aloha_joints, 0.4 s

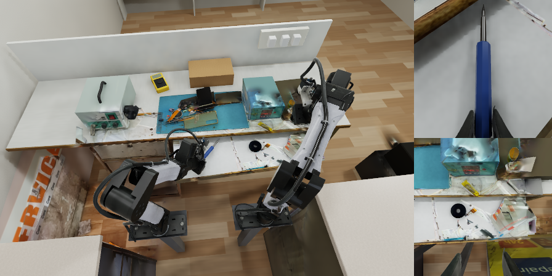R joints -36 80 93 -79 -16 -31, 265 -341 290, 49 -1 -87, -3 -100 0, 41. L joints -31 82 26 5 7 8, 265 21 35, 48 -43 -77, -67 -75 0, 18. Camera -192 17 910, 55 -3 -84, -9 -100 -2
[-0.544, 1.433, 0.446, 0.096, 0.124, 0.143, 0.20, -0.634, 1.394, 1.627, -1.383, -0.278, -0.542, 0.45]

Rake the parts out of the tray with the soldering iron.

[-0.543, 1.430, 0.412, 0.118, 0.137, 0.153, 0.00, -0.634, 1.394, 1.627, -1.383, -0.278, -0.542, 0.46]
